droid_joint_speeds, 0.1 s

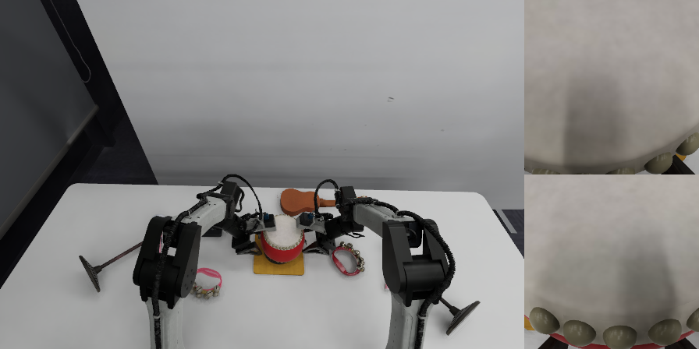R joints 6 122 81 -44 -47 -83, 385 -83 49, -2 74 -68, 100 2 -1, 70. L joints -12 118 81 -46 36 73, 372 66 53, -3 -60 -80, -100 -3 6, 71. Camera -50 38 840, 67 2 -74, 3 -100 0

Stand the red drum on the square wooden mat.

[0.07, -0.48, -0.76, 0.92, 0.12, 0.79, 0.26, 0.03, 0.26, 0.48, -0.54, 0.07, 0.59, 0.25]
